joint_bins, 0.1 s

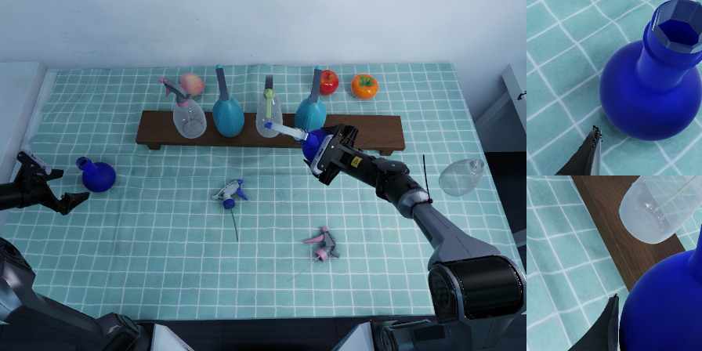R joints 6 97 -55 -87 -27 33, 429 -147 158, 67 51 -53, 74 -47 48, 83. L joints 50 114 -78 -47 68 107, 361 483 99, 52 -42 -75, -62 -79 1, 98. Camera 22 -18 857, 43 1 -90, -1 -100 -2

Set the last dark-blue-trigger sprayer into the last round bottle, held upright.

123 129 127 128 125 126 110 128 127 129 128 128 128 255
